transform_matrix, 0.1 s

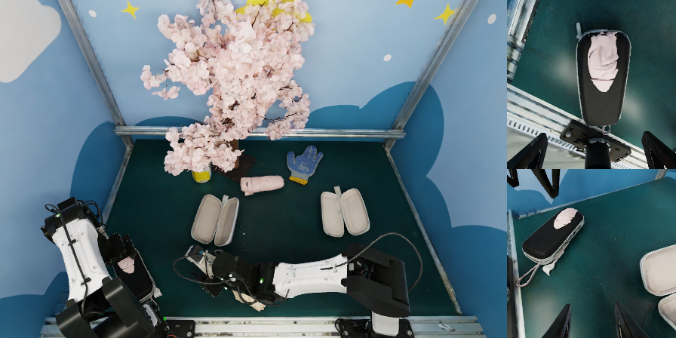R 152 199 105, 38 77 -51, 90 -43 0, 43. L 147 422 133, -1 -1 -100, 57 -82 0, 90. Camera -122 67 891, 63 -3 -78, -1 -100 3
right matrix: 0.219 0.900 0.376 0.152 0.461 -0.435 0.774 0.199 0.860 0.003 -0.510 0.105; gripper: 0.043
left matrix: 0.820 0.572 -0.013 0.147 0.572 -0.820 -0.009 0.422 -0.016 0.000 -1.000 0.133; gripper: 0.090

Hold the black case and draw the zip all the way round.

right gripper: 0.044
left matrix: 0.817 0.577 -0.007 0.150 0.577 -0.817 -0.016 0.419 -0.015 0.009 -1.000 0.121
